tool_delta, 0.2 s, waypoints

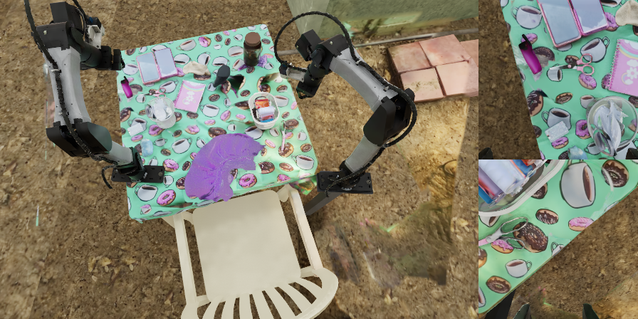R 233 809 575, -8 99 13, 46 -8 88, 37. L -427 696 601, 2 89 45, 100 -2 -2, 93. Camera 997, 0 93 36, 100 0 0

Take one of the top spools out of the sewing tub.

R537475530505496473501
